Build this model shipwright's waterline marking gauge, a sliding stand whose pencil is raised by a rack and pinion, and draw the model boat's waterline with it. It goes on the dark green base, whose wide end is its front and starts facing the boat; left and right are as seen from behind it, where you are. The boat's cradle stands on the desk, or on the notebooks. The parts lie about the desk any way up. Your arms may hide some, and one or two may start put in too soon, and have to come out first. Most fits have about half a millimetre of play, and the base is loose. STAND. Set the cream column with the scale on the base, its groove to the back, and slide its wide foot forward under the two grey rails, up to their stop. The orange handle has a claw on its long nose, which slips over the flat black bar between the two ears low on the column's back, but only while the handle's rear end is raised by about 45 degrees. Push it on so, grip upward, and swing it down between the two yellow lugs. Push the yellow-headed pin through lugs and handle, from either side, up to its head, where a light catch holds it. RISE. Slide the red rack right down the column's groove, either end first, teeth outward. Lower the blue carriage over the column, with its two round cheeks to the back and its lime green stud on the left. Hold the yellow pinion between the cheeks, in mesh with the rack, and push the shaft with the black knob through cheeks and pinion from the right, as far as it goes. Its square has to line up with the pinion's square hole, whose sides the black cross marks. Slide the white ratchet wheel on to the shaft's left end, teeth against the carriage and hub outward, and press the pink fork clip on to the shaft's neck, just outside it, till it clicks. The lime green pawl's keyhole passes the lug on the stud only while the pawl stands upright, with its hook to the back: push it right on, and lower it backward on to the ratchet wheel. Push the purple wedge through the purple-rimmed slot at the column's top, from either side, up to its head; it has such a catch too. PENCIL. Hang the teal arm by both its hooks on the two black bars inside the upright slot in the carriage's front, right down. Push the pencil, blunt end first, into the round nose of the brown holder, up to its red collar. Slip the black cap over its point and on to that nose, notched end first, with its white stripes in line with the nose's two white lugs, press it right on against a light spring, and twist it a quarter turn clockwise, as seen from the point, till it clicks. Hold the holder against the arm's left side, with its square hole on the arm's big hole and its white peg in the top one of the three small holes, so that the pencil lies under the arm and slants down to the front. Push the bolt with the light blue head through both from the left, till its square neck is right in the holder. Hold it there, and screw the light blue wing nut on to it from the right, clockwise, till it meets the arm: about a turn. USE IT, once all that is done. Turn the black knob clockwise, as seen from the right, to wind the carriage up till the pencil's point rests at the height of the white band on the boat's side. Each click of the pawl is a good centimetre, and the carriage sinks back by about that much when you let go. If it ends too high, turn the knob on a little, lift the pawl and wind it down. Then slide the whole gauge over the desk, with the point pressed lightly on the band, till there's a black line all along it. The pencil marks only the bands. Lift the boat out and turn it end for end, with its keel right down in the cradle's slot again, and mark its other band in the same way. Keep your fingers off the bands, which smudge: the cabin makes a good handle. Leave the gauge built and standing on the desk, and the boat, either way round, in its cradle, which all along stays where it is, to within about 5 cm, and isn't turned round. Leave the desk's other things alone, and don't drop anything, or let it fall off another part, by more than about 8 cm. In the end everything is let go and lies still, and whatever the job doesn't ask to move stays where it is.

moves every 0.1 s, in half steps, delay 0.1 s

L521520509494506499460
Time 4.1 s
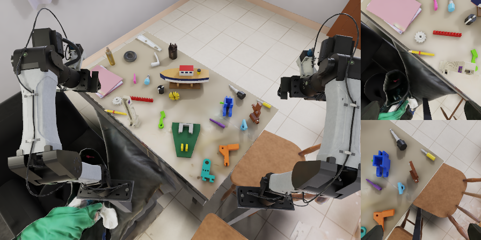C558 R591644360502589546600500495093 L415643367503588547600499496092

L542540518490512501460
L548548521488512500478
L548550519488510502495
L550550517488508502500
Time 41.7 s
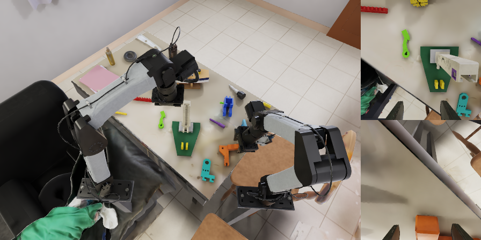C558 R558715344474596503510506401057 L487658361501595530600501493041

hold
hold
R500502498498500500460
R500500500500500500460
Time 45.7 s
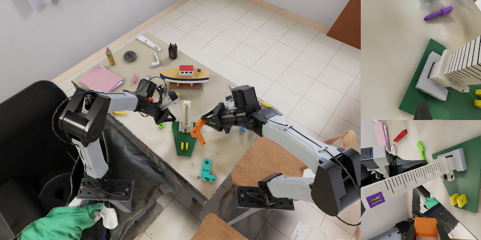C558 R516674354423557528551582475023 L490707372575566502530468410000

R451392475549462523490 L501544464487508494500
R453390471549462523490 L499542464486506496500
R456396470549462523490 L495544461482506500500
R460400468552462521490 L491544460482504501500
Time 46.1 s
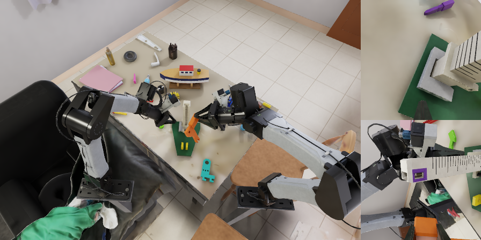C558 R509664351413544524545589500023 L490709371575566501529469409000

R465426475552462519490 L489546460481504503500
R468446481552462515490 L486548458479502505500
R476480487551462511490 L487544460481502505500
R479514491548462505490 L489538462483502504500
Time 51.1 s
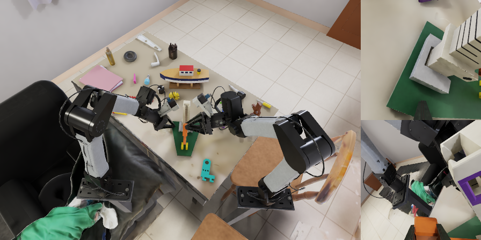C558 R501681350403521492506557582023 L489713368577564496527463411000

L493520491495498509500
L493522491495498509500
R500502502 L493520491497498508500
R499502504 L493520491495498507500
R501504504 L493520491495498507500
R501502504 L493520491495498507500
R501504504 L493520491495498509500
R499506506 L493520491495498509500
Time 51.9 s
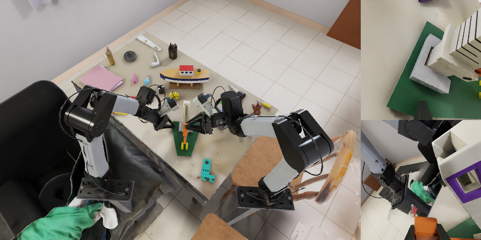C558 R501681351403521492506558581023 L489713368577564496527463411000

R499504504 L493520491497498508500
R500504502 L493520491495498507500
R502500502 L493520491495498507500
L493520491495498507500
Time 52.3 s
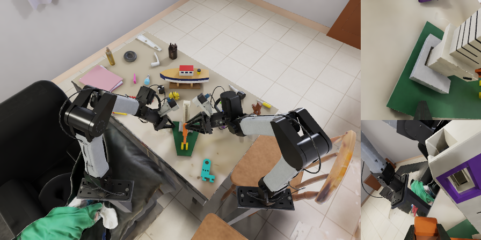C558 R501682351403521491505558581023 L489713368577564496527463411000

L493520491495498509500
L493520491495498509500
L493520491497498508500
L493520491495498507500
L493520491495498507500
L493520491495498509500
L493520491495498509500
L493520491495498507500
L493520491495498507500
R499506506 L493520491495498507500
R501508510 L493520491495498509500
R502512512 L493520491495498509500
R503508510 L493520491497498508500
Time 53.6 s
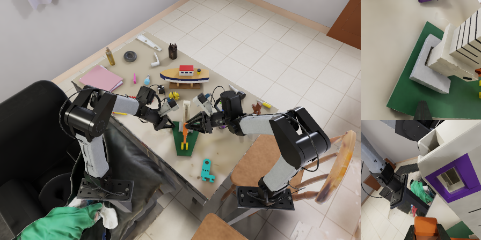C558 R501683353403521491505558581023 L489713368577564496527463411000

R503510510502502498490 L493520491495498507500
R502510512 L493520491495498509500
R501508510 L493520491495498507500
R501506508 L493520491495498507500
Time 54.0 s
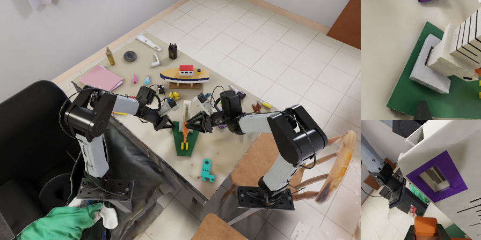C558 R501684353403521491505557582023 L489713368577564496527463411000

R501504508 L493520491495498507500
R501504506 L493520491495498509500
R501504508 L493520491497498510500
R501504506 L493520491497498510500
R501504506 L493520491495498507500
R501504506 L493520491495498507500
R501504504 L493520491495498509500
R501504504 L493520491495498509500
R501502504 L493520491495498507500
R501502504 L493520491497498508500
R501502504 L493520491495498509500
R501502504 L493520491495498509500
R501502504 L493520491497498508500
R501502504 L493520491495498507500
R501502504 L493520491495498509500
R499504496506500499490 L493520491495498509500
R496504487512498500490 L493520491495498507500
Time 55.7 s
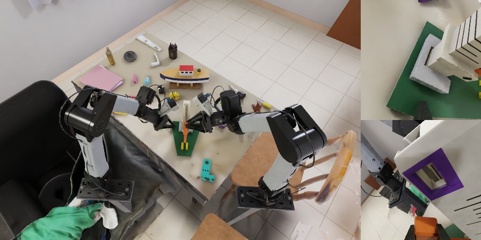C558 R501684353403521491504557582023 L489713368577564496527463411000

R494506483516500498490 L493520491495498507500
R495508479523500497490 L493520491495498509500
R495510477525502497490 L493520491495498509500
R493510475527502496490 L493520491497498508500
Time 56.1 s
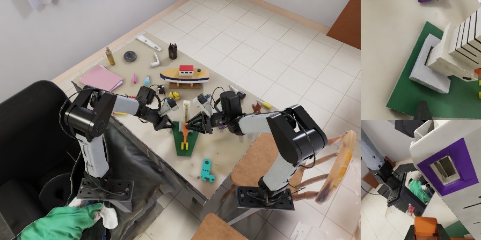C558 R501684352403521491503552585023 L489713368577564496527463411000

R493510477527502496490 L493520491497498510500
R493510477527502496490 L493520491495498509500
R493510477527502496490 L493520491495498509500
R493510477527502496490 L493520491497498508500
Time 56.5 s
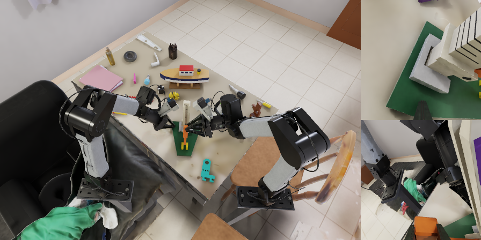C558 R501685350403523494504543590023 L489713368577564496527463411000

R493512477527502496490 L493520491497498508500
R495512479525502495490 L493520491495498509500
R495514479525502495490 L493520491495498509500
R495514481527502496490 L493520491495498509500
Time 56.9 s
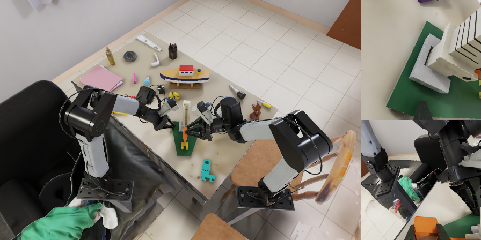C558 R501687348403524496504533594023 L489713368577564496527463411000

R495514479527502496490 L493520491497498510500
R497516481525504495490 L493520491497498510500
R496516483525504495490 L493520491495498509500
R496514483525504495490 L493520491495498509500
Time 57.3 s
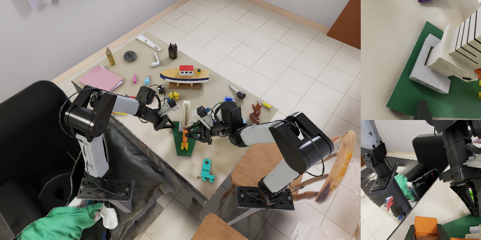C558 R501688345403525499504522597023 L489713368577564496527463411000

R494516483525504495490 L493520491497498510500
R496516483525504495490 L493520491497498510500
R496514485523504497490 L493520491497498510500
R498514488519504497490 L493520491497498510500
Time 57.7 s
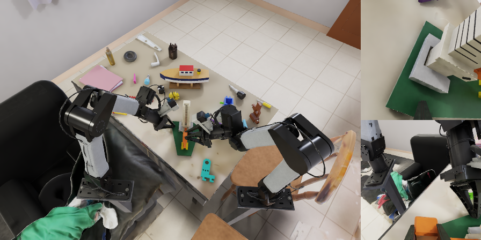C558 R501690344403525502505512599023 L489713368577564496527462411000

R496512487517502496490 L493520491495498509500
R496512487515502496490 L493520491497498510500
R496512487515502496490 L495520491497498510500
R496512487515502496490 L495520491497498510500
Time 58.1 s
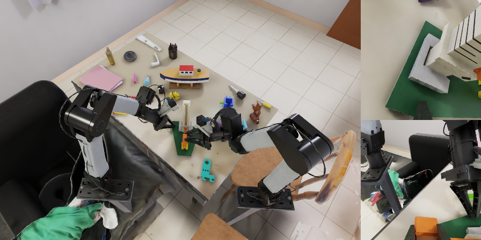C558 R500691343403526504505505600023 L489713368577564496527462411000

R496512487514502498490 L495520491497498510500
R496512487514502498490 L495520491497498510500
R496514487514502498490 L495520491497498510500
R496514487513502496490 L495520491497498510500
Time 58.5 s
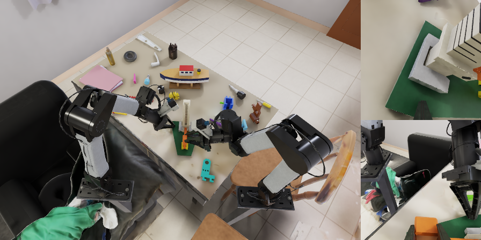C558 R500692342403525505505498600023 L489713368577564496527462411000

R496514487513502496490 L495520491497498510500
R496514487512502498490 L493520491497498510500
R498514488512502498490 L495520491497500510500
R496514487512502498490 L495520491497498510500
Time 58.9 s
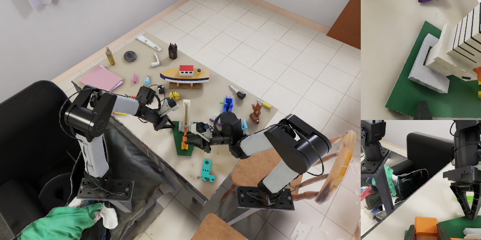C558 R500693341403525507505491599023 L489713368577564496527462411000

R496514487513502496490 L495520491497498510500
R496514487513502496490 L495520491497498510500
R498512488510502497490 L495520491497498510500
R498512488510502497490 L493520491497498510500
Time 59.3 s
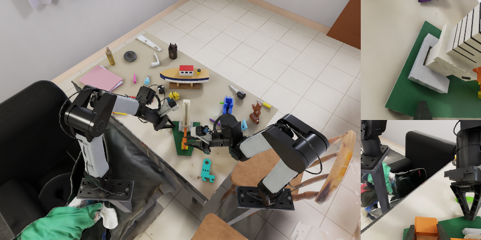C558 R500694340404526509505484599023 L489713368577564496527462411000

R497510490506502499490 L495520491497498510500
R497508490 L495520491497498510500
R497506492 L495520491497498510500
R497506492 L495520491497498510500
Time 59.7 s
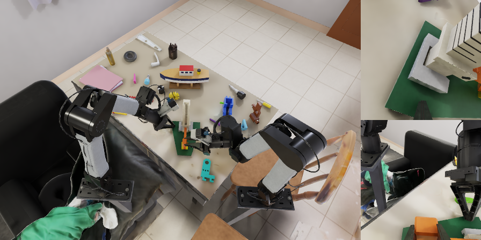C558 R500695340404525510505481598023 L489713368577564496527462411000

R497506492 L495520491497500510500
R497506492 L495520491497500510500
R497504492 L495520491497498510500
R497504492 L495520491497498510500
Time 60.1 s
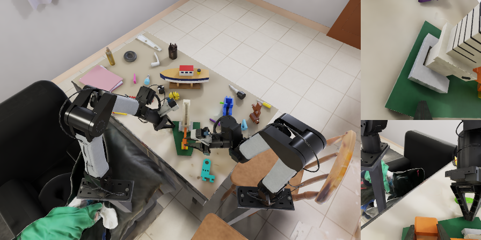C558 R500695340404525510505481598023 L489713368577564496527462411000

R497504492 L495520491497498510500
R497504492 L495520491497498510500
R497504492 L495520491497498510500
R497504492 L495520491497498510500
R497504492 L495520491497498510500
R499502496500502500514 L495520491497498510500
R500500500 L495520491497498510500
R500500500500500500496 L495520491497498510500
R498498488496494501487 L495520491497498510500
R499498492496496501508 L495520491497498510500
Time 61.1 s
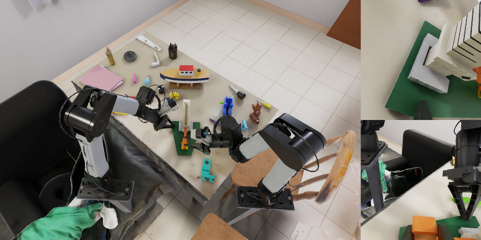C558 R500695340404525510505479598024 L489713368577564496527462411000

R499498496496500501513 L495520491497498510500
R497498494496498501507 L495520491497498510500
R496498487494496501500 L495520491497498510500
R496498487494496501500 L495520491497498510500
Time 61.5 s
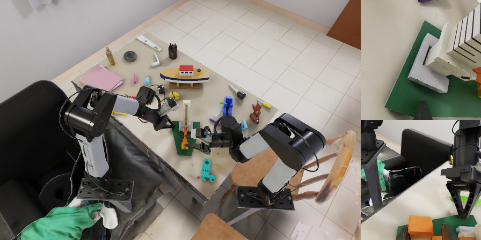C558 R501695341404526512507479597037 L489713368577564496527462411000

R496498487496496501500 L495520491497498510500
R496496487496496501500 L493520491497498510500
R495496489496496501500 L495520491497498510500
R521492491 L495520491497498510500
R546486490 L495520491497498510500
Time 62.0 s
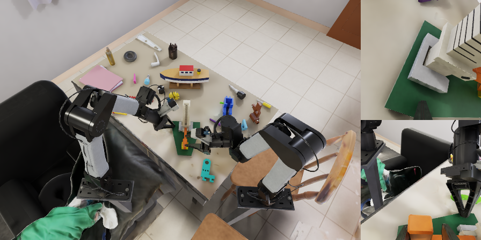C558 R501696341405527512507481598037 L489713368577564496527462411000

R559474510502498502512 L495520491497498510500
R561472529508500501512 L493520491497498510500
R548472547512502502506 L493520493497498510500
R532464559516498502500 L493520493497498510500
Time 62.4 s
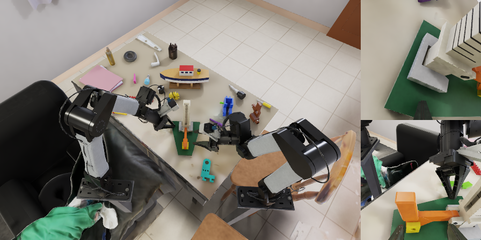C558 R511695347406530518514485598048 L489713368577564496527462411000

R525462564516500502500 L493520493497498510500
R529464565518500500500 L495520493497498510500
R534470561514500500500 L495520493497498510500
R538474564512502500500 L493520493497498510500
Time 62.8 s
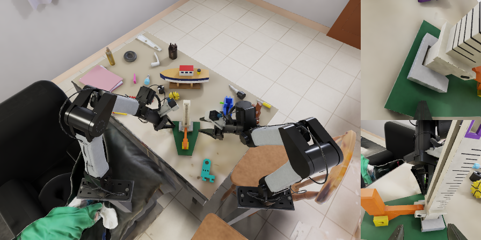C558 R517690360408531525520480596048 L489713368577564496527462411000

R523482539510498501500 L493520493497498510500
R527482536510498499500 L495520493497498510500
R535484539506498499500 L495520493497498510500
R547476557510502499500 L493520493497498510500
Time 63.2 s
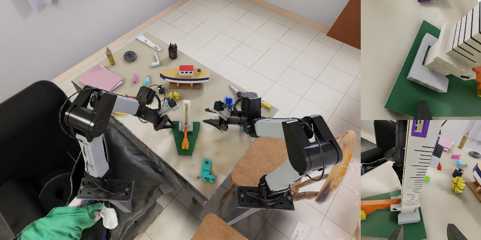C558 R523687370410532530524478595048 L489713368577564496527462411000

R529478538510498501500 L493520493497498510500
R532480533510498501500 L495520493497498510500
R540480534506498501500 L495520493497498510500
R554474548508502501500 L493520493497498510500
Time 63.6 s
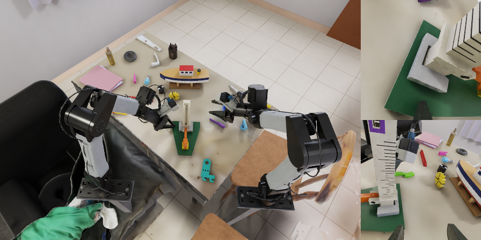C558 R530685378413533536529476593048 L489713368577564496527462411000

R536478533510498501500 L493520493497498510500
R539476528510498501500 L493520491497498510500
R547478529506500501500 L495520493497498510500
R561470541510502501500 L493520493497498510500
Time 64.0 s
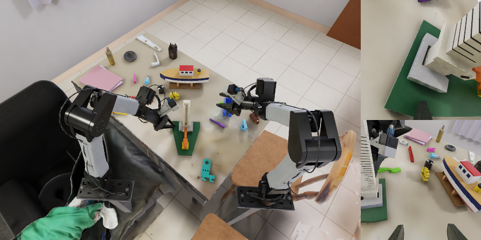C558 R539681385415534541533474591048 L489713368577564496527462411000

R541476528510498501500 L493520493497498510500
R539476522510498503500 L495520493497498510500
R547476523508498503500 L495520493497498510500
R564470531508502503500 L493520493497498510500
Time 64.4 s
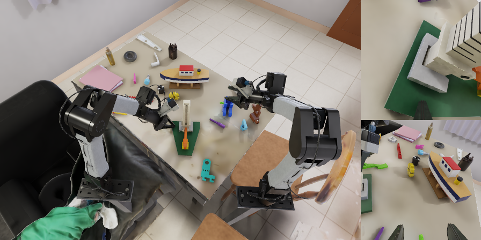C558 R548678391418534546538473588048 L489713368577564496527462411000

R545476522510500501500 L493520493497498510500
R544474516510498501500 L495520493497498510500
R550474515508500503500 L495520493497498510500
R567466523510502503500 L493520493497498510500
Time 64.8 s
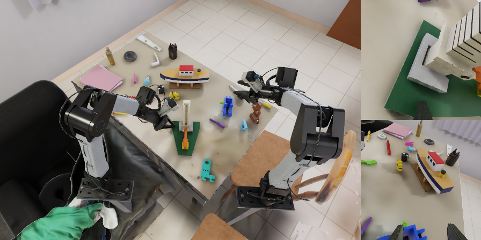C558 R558674396421535551542471586048 L489713368577564496527462411000

R546474515510500503500 L493520493497498510500
R547478511510498501500 L495520493497498510500
R555482510506500503500 L495520493497498510500
R571478514508504503500 L493520493497498510500
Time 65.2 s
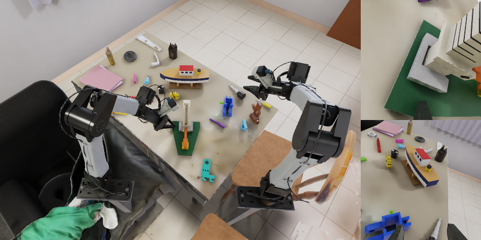C558 R568671399424535555547470583048 L489713368577564496527462411000

R571498512506504503500 L493520493497498510500
R568518507500504502500 L493520493497498510500
R562532507496502501500 L493520493497498510500
R558542504496502501500 L495520493497498510500
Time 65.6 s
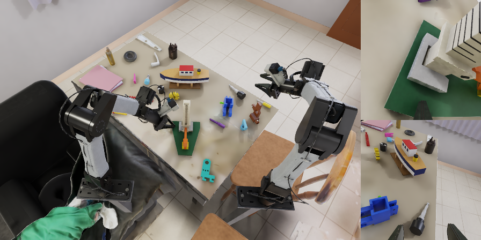C558 R581673401428538559553474581048 L489713368577564496527462411000

R558546502496504501500 L495520493497498510500
R559554498492504501500 L493520493497498510500
R541538498 L495520493497498510500
R541540498498502500500 L493520493497498510500
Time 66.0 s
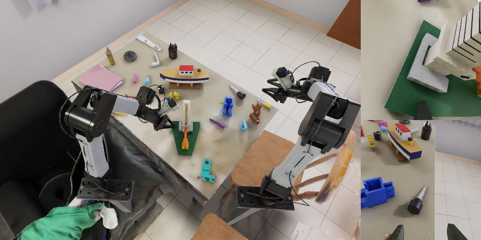C558 R590682401431542559557481580048 L489713368577564496527462411000

R546544492496502501500 L493520493497498510500
R558558488489506505500 L495520493497498510500
R544546492494504503500 L493520493497498510500
R540544489495502503500 L493520493497498510500
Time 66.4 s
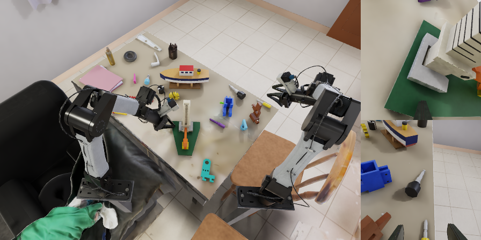C558 R598690399434546559561487579048 L489713368577564496527462411000

R540546485493502505500 L495520493497498510500
R553556481491504505500 L495520493497498510500
R540546485495502503500 L495520493497498510500
R530542488497502504500 L493520493497498510500
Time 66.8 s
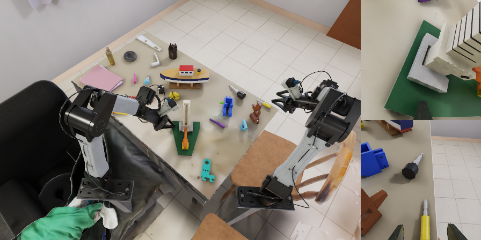C558 R606698396435550557564495577048 L489713368577564496527462411000

R524536489499500504500 L493520493497498510500
R524538487497502506500 L495520493497498510500
R522538487497502506500 L495520493497498510500
R516526490499500506500 L493520493497498510500
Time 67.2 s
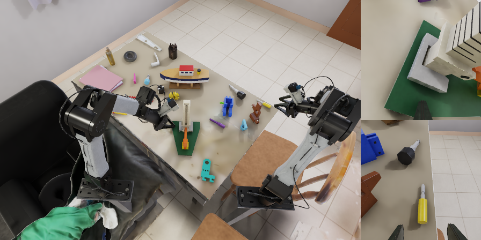C558 R610704394436551557565497576048 L489713368577564496527462411000

R502520498501498506500 L493520493497498510500
R495516505503498505500 L495520493497498510500
R491516507503498506500 L495520493497498510500
R487518508501498506500 L493520493497498510500
